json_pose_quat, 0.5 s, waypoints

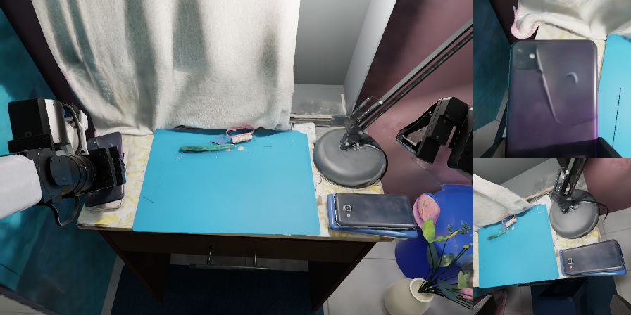R 305 -191 252, 62 25 -75, -14 -90 -41, 95. L 373 313 63, 57 3 -82, 25 -96 14, 73. Camera 46 38 581, 59 4 -81, 6 -100 -1
{"right": {"position": [0.305, -0.191, 0.252], "rotation": [0.179, -0.924, 0.136, -0.308], "gripper": 0.095}, "left": {"position": [0.373, 0.313, 0.063], "rotation": [0.027, 0.943, 0.143, 0.299], "gripper": 0.073}}

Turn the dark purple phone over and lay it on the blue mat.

{"right": {"position": [0.339, -0.131, 0.241], "rotation": [0.345, -0.858, 0.191, -0.329]}, "left": {"position": [0.379, 0.269, 0.107], "rotation": [0.170, 0.886, 0.213, 0.375], "gripper": 0.062}}
